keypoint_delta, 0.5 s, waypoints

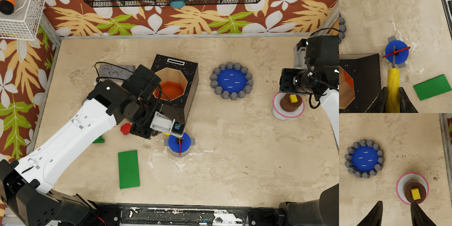R 332 659 385, 6 86 50, 99 0 -11, 41. L -65 675 250, 36 93 3, -35 16 -92, 19. Camera 866, -5 91 40, 100 5 0

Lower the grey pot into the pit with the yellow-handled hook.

R500500500496499501505500500 L505499507511496522498501486
